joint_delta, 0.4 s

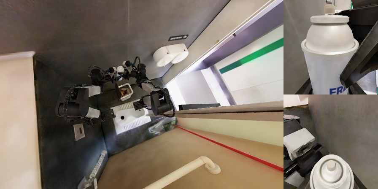R joints 1 68 19 36 -54 -4, 295 -62 845, 56 82 -14, 81 -58 -12, 53. L joints -20 94 29 48 53 17, 294 -50 799, 26 -95 -18, -97 -26 -5, 52. Camera -62 -25 1435, 19 -23 -95, -32 -94 16

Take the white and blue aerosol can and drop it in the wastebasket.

R500499502498500502541 L498500501503493498459
